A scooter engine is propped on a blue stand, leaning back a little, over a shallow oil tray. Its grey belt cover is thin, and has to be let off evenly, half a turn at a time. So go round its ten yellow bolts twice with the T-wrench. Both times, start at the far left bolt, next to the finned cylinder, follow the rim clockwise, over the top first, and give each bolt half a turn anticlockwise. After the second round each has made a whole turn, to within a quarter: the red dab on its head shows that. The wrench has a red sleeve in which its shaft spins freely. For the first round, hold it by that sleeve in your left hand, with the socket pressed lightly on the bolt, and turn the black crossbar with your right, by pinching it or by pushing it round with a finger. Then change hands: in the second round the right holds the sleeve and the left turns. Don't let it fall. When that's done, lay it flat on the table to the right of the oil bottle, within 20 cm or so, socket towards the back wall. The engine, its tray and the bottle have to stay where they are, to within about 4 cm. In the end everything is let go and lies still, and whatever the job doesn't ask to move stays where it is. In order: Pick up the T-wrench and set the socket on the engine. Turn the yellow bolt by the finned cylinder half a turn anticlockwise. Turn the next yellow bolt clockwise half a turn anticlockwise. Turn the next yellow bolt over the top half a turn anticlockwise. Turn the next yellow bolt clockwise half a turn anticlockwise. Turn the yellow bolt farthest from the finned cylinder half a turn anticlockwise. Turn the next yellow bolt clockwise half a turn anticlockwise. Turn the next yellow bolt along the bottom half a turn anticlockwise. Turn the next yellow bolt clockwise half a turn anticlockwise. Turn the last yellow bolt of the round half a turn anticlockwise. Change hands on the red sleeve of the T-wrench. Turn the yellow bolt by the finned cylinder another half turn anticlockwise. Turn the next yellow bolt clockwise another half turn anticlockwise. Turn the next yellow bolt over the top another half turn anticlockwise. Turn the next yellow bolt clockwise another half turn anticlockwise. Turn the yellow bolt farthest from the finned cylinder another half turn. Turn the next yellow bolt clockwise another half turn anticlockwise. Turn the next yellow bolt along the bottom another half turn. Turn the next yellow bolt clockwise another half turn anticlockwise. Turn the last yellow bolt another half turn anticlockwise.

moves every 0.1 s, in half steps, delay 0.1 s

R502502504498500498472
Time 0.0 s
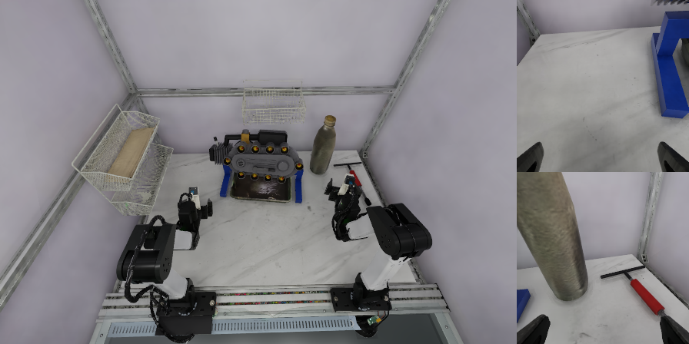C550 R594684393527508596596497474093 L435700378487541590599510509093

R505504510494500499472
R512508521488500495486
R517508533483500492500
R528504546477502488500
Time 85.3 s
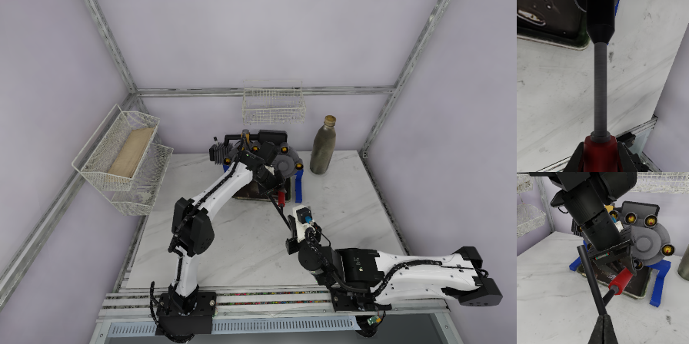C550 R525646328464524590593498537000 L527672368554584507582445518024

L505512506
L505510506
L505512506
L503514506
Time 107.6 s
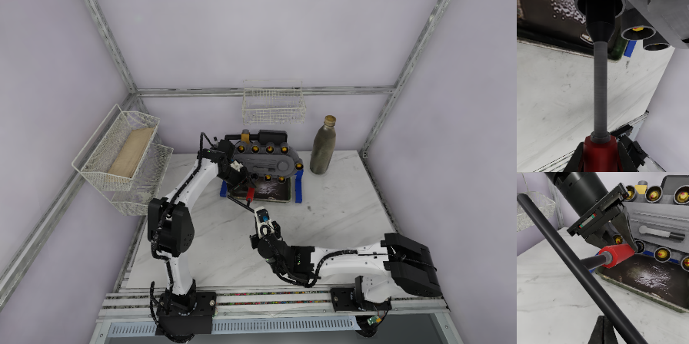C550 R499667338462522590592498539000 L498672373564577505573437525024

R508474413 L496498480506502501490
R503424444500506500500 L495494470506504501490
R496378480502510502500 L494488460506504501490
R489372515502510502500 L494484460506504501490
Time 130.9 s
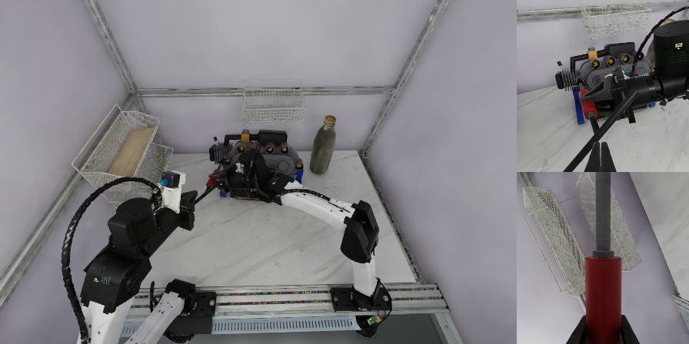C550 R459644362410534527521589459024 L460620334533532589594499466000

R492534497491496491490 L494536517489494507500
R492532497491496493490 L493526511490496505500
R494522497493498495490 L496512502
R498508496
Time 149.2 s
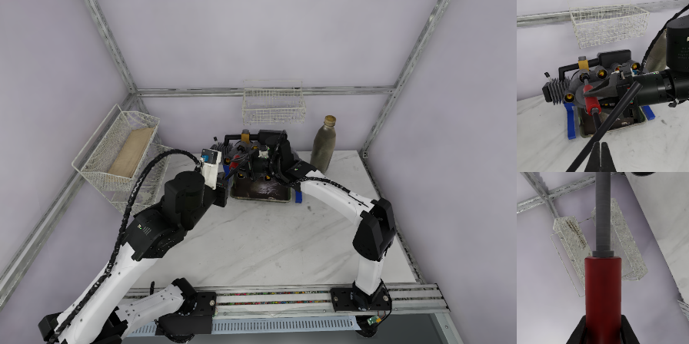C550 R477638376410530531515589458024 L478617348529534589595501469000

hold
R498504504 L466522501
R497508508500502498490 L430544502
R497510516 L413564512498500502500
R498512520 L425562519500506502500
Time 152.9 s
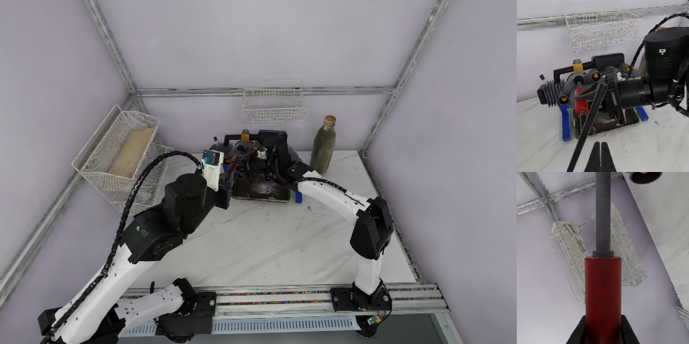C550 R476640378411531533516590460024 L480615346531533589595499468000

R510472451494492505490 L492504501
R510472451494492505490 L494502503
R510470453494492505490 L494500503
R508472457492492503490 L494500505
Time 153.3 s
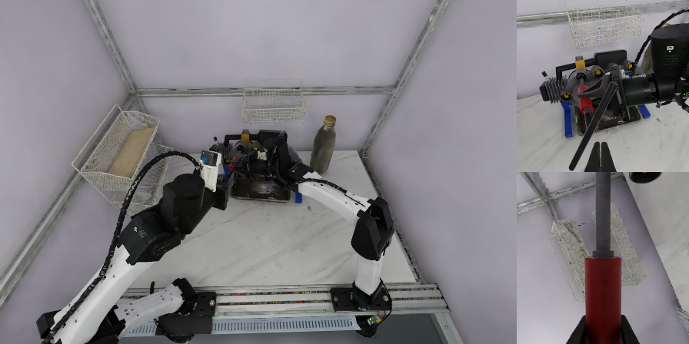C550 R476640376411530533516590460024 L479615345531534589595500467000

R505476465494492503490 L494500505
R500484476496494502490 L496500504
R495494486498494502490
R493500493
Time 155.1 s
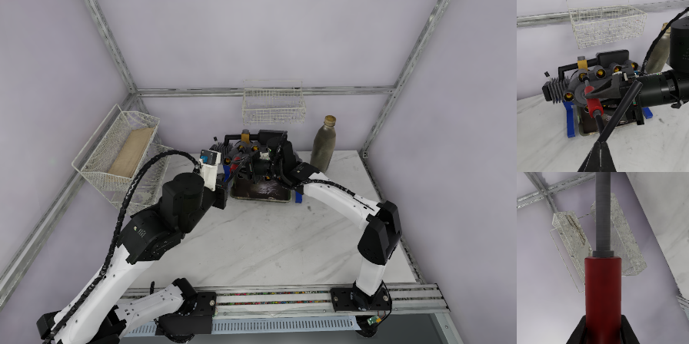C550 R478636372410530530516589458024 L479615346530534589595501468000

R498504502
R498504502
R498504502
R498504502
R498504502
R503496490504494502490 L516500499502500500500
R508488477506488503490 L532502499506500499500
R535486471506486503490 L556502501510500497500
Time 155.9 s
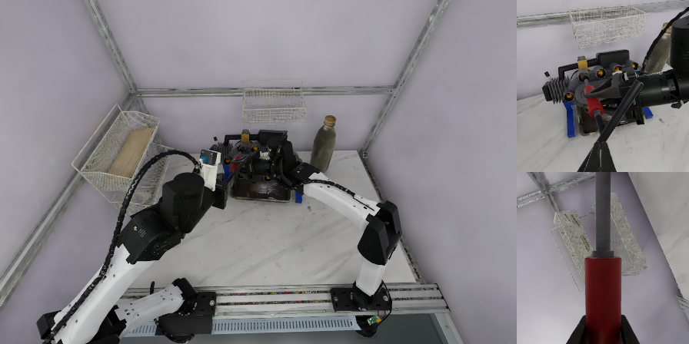C550 R478637372409530529516590459024 L480615345530534589595501467000

R563476466506488503490 L575500503513498493500
R586460472507494505490 L567502510513494493500
R599444485511500509490 L557502513513490493500
R572448501509502509490 L529498511511488491500
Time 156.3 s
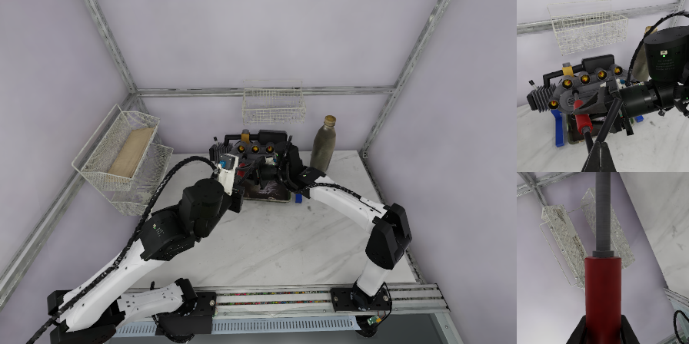C550 R487639369408531526519589459024 L492617346533531589593504464000

R539466508507504505490 L509492505509490491500
R513488511500504502490 L496488502507492489500
R509502511494504499490 L496496502503494494500
R507502509494504499490 L498500500501494494500
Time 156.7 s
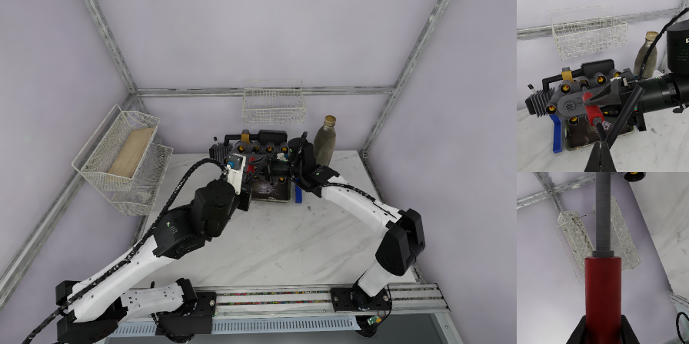C550 R492636371409528529516591461024 L494615346532527591594503466000

R505502508494504499490 L498502498502496496500
R505502506494504499490
R505502506494504499490
R505502506494504499490
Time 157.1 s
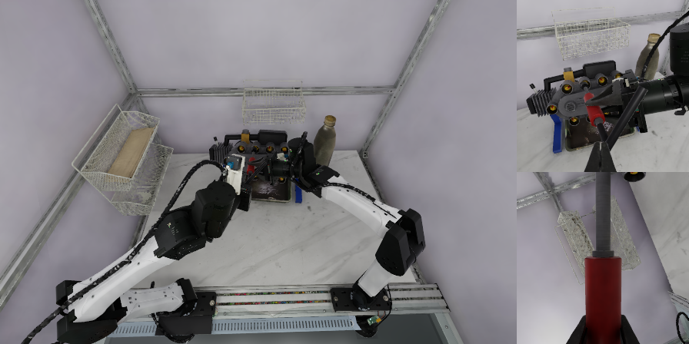C550 R492636371409528529516591461024 L493616346530526592595502468000

R503502506494502499490
R502502504494502499490
R502500504
R502498504
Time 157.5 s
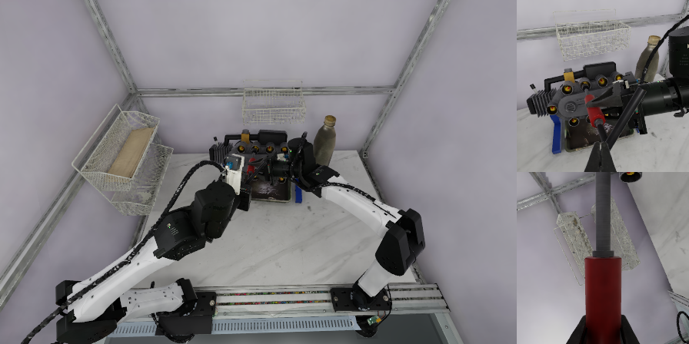C550 R492636371409529529516590459024 L493615346530525592595502469000

R502496504
R502496504
R500498502
hold
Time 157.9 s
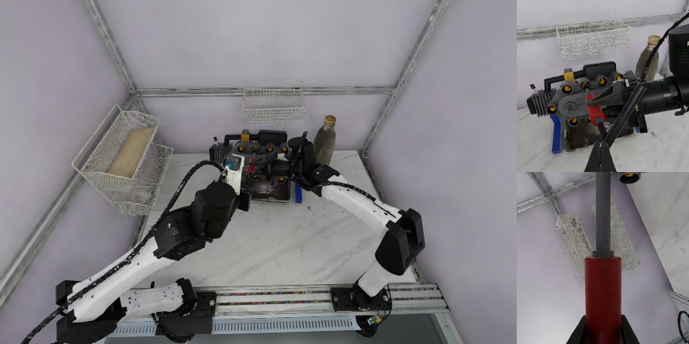C550 R493636371409530529516589458024 L493615346530525592595502469000

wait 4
R503500506
R505500514502502500490
R503502516
R501502516
R499500514500502500490
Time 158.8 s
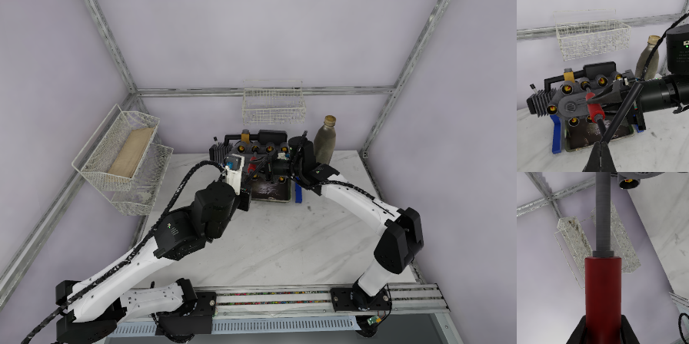C550 R493637373410530530515589457024 L493615346530525592595502469000

R499500512
R501498508
R503498506
hold
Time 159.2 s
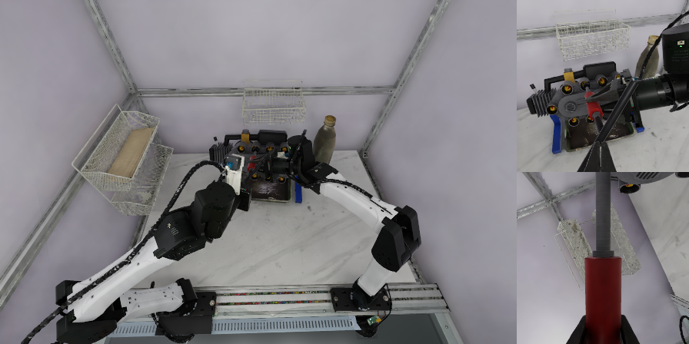C550 R493637375410530531515589457024 L493615346530525592595502469000

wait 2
R499502506 L474538496
R495504511 L445576491
R494506517 L431598496
R496506520500502500490 L433582510
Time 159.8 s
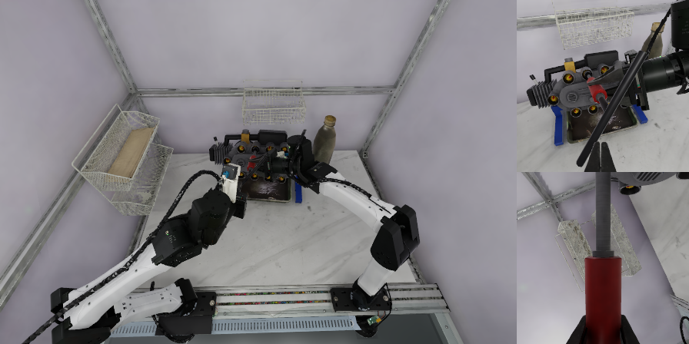C550 R492638376410530531515589457024 L486629344529529591595503469000

R500506524502506498490 L475544538505502493500
R505512530502510496490 L514516561506506495500
R505512528504510496490 L541498577508508495500
R504514526504508498490 L546504584508508495500
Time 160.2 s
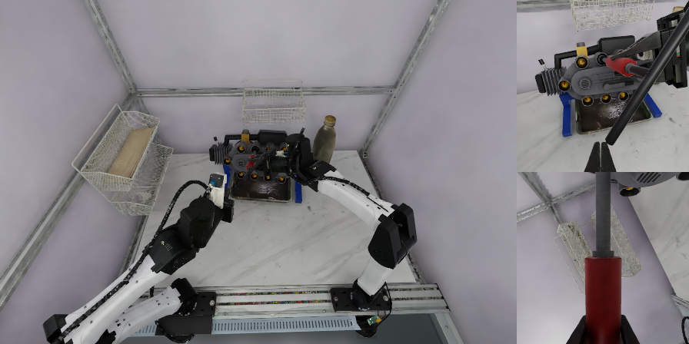C550 R492637377410531530516588455024 L482637351528530591595502470000

R504514526506508497490 L545508548510506495500
R504514526506508497490 L543512514510504495500
R506514526504508498490 L557504487511502493500
R506512524504508498490 L571500481511500493500
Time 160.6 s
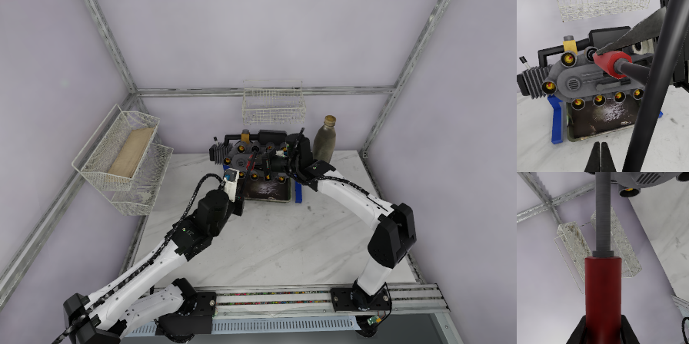C550 R492638377410531531516588456024 L490644355532531590594503466000

R506508518504506498490 L576488495509494493500
R508508517504506498490 L579478507507492493500
R508508517504506498490 L576450521505492491500
R506508518504506498490 L571414530509492487500
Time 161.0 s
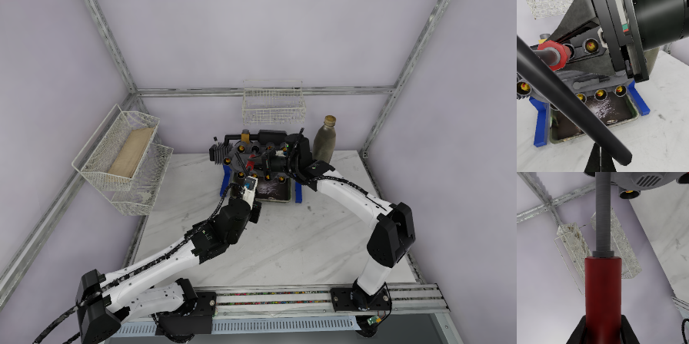C550 R492638377410531531516588456024 L504647353532532589593506464000

R506508518504506498490 L550388538509490485500
R506508518504506498490 L532386541507490489500
R505504510504504500490 L502390544505492493500
R504502502504502500490 L484398544504494496500
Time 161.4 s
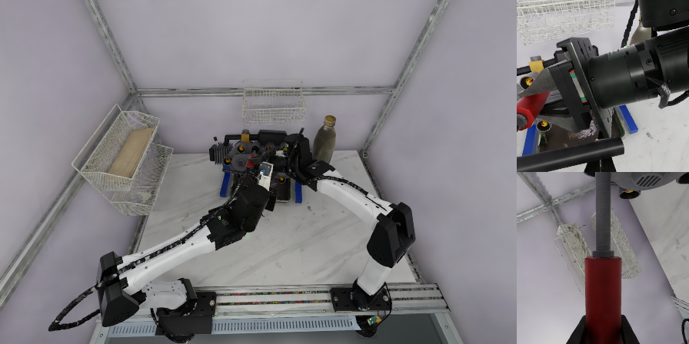C550 R492638378410531531515588456024 L513631358533528590594502465000

R504502502 L462418542502494498500
R504502504 L449436539
R504502504 L454462526
R504502504 L461478518
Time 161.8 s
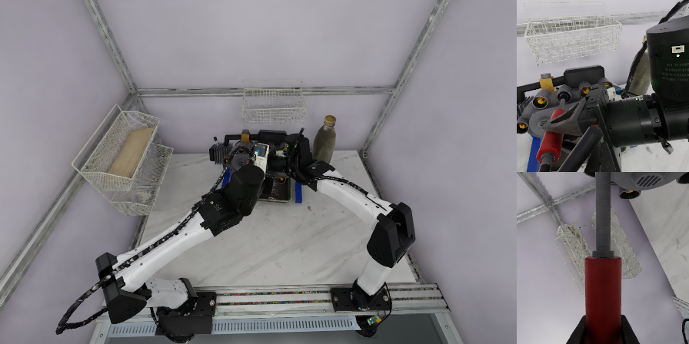C550 R491638378410531531515588456024 L508621363532527591594500467000

R502500498504500500490 L476490484
R501498494504498502490 L488492455
R502494480504494502490 L475484420504496500500
R501488468504492504490 L463478399504494500500
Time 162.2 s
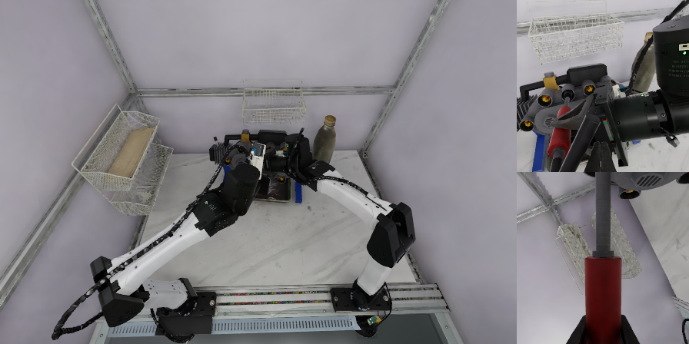C550 R491638378410531531515588456024 L507621360533528590594501465000

R502484458504490504490 L436472418502490500500
R503478447504490504490 L418470443502488500500
R505476447502492504490 L423484475500486504500
R505474449500494502490 L437494490499488506500
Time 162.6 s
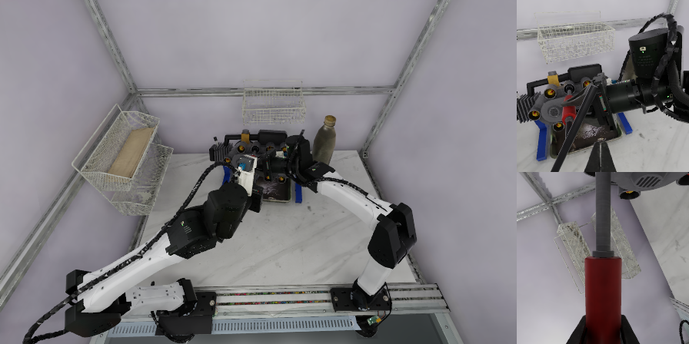C550 R492639377410530531516590459024 L499614344535523591593499464000

R505472449498494502490 L462504500497492506500
R506470451498494502490 L476508506497492506500
R506470451496492504490 L485506507498494504500
R508470451496492504490 L489502507498494502500
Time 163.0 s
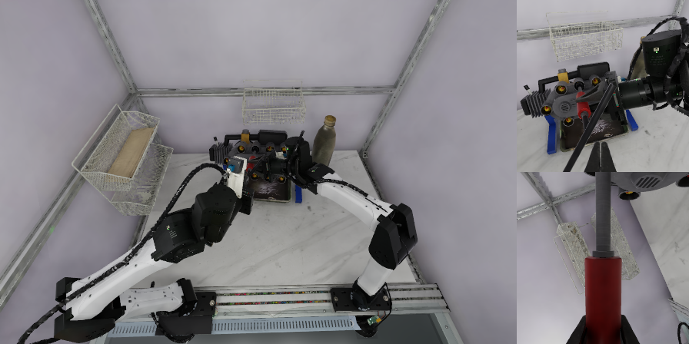C550 R491639377410530532516590460024 L496615343533525591594501465000

R508470451496492504490 L489500507
R506470457496494504490 L489500507
R501478470496494502490 L491496507
R496490480498494502490 L494494505
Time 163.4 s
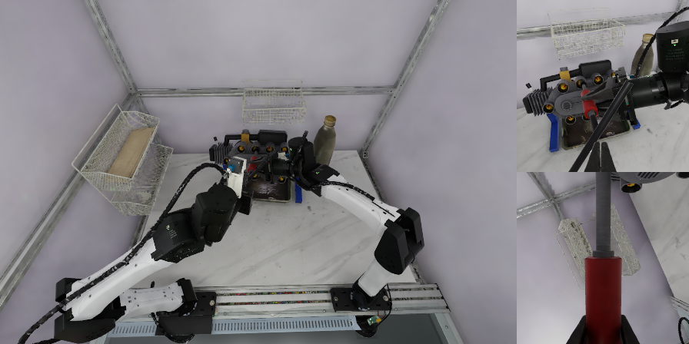C550 R494635373410529533514591460024 L495615344532526591594502467000

R495506490496494500490 L496494502
R493510493496494498490 L498492502
R493508493 L498494502
R493506495 L500496502
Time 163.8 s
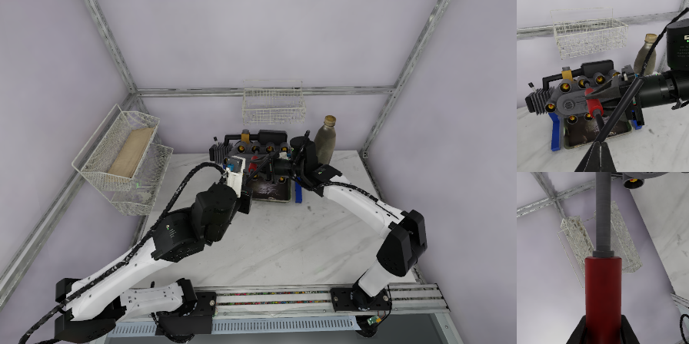C550 R494635372410529531515590459024 L494615344531526592595502468000

R494504499
R494502501
R496502502
R496502504
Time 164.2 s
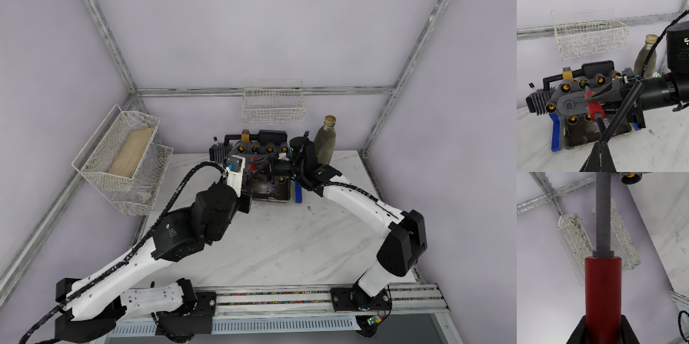C550 R494635371409529530515590458024 L494615344530526592595502468000

R496502504
R496502504
R496502504
R498502504
R498500504
R500496504
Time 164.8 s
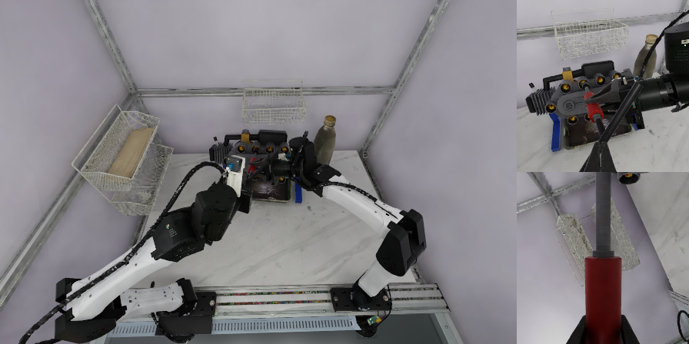C550 R493636371409530529516589458024 L494615344530526592595502468000

R500494502
R500494502
R500494502
R505492488502496502490 L516500501
R512492475504490502490 L532500499502500500500
R537494468504488502490 L558500501504500500500
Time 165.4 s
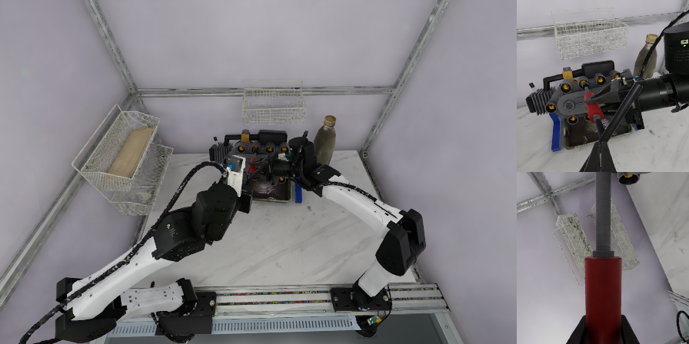C550 R493636371409530528517590459024 L495615345529526592595502469000

R565494462504488502490 L576498499506502497500
R589496468504494502490 L572494497508500495500
R601492481504500504490 L558490499507498493500
R570494494502502502490 L530484497505498491500
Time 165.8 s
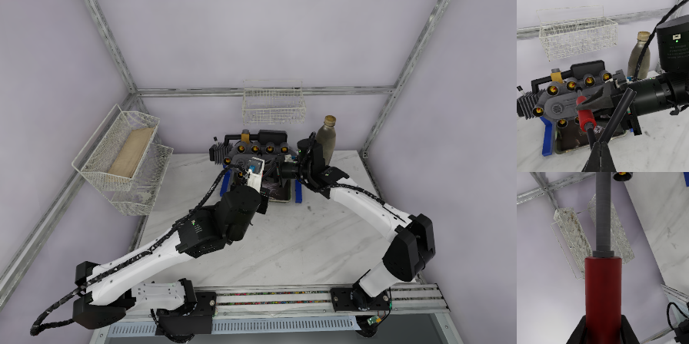C550 R503636369408529527517591461024 L507618345530526592594505467000

R536506501498502500490 L512480497505498491500
R512514505496504498490 L501482494503498494500
R505514506494504501490 L501486494
R505514506494504501490 L503490492
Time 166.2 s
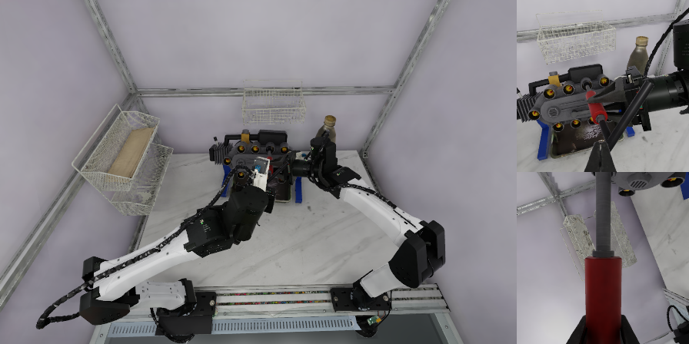C550 R508634371408527530515591462024 L508616346529524593595503469000

R505514506494504501490 L503494492
R504514504494504499490 L503498494
R502514504494504499490 L502498498
R502514504
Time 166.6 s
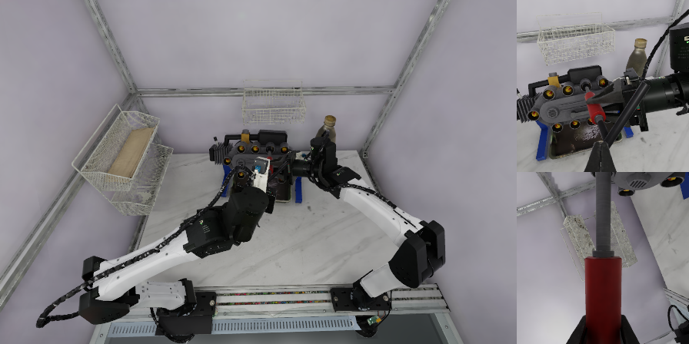C550 R508634371409527530515591461024 L509616345530523593595503469000

R502514502
R502514500
R502512500
R502510500
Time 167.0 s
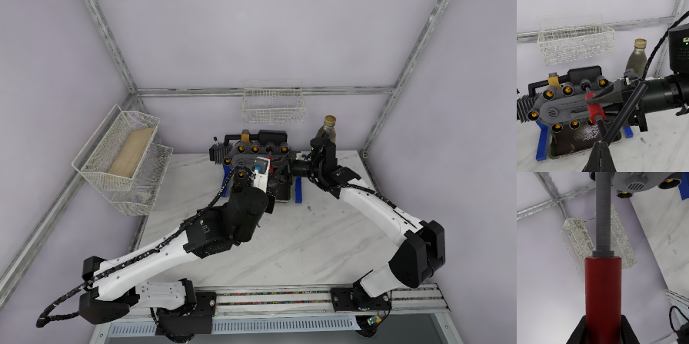C550 R508635371409528530514590459024 L509616345530523593595503469000

R500504500
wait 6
R500500504
R503500510500500500490
R501500512
R501496514
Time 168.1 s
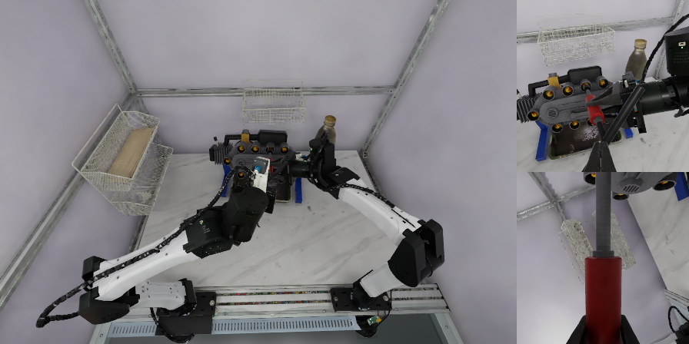C550 R508637372409530530515589458024 L509615345530523593595502469000

R503490514
R503488516504502502490
R503486516
R503486516
